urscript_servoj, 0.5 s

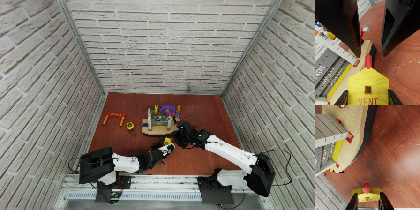R joints 46 75 54 -37 -1 93, 229 -65 140, 34 40 -85, -64 -56 -52, 30. L joints -70 85 24 37 -33 21, 207 -7 112, 77 -54 -35, -64 -56 -53, 51. Camera -107 56 915, 62 -1 -79, 1 -100 2
servoj([0.8013, 1.3070, 0.9444, -0.6494, -0.0254, 1.6299]) # right
rq_move(171) # right
servoj([-1.2267, 1.4761, 0.4162, 0.6411, -0.5774, 0.3643]) # left
rq_move(114) # left

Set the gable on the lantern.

servoj([0.8014, 1.3532, 0.9242, -0.5656, -0.0222, 1.6399]) # right
servoj([-1.2261, 1.4762, 0.4137, 0.6403, -0.5782, 0.3630]) # left
rq_move(226) # left
